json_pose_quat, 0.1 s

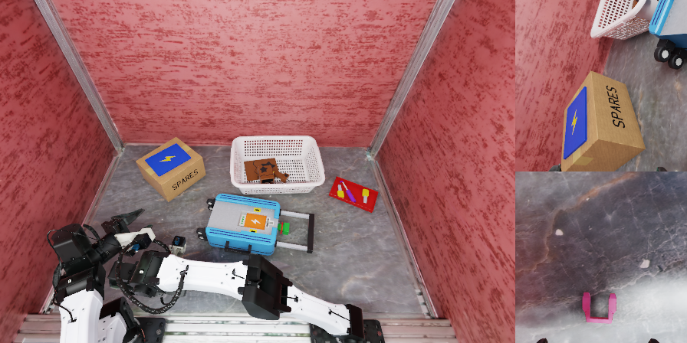R 127 186 74, 34 2 -94, -14 -99 -7, 52. L 247 273 201, 84 -49 -25, -43 -30 -85, 49. Camera -135 -45 882, 64 -1 -77, 1 -100 1
{"right": {"position": [0.127, 0.186, 0.074], "rotation": [0.024, -0.982, 0.074, -0.173], "gripper": 0.052}, "left": {"position": [0.247, 0.273, 0.201], "rotation": [0.163, -0.551, 0.567, -0.590], "gripper": 0.049}}

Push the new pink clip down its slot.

{"right": {"position": [0.133, 0.177, 0.071], "rotation": [0.004, -0.979, 0.073, -0.192], "gripper": 0.053}}
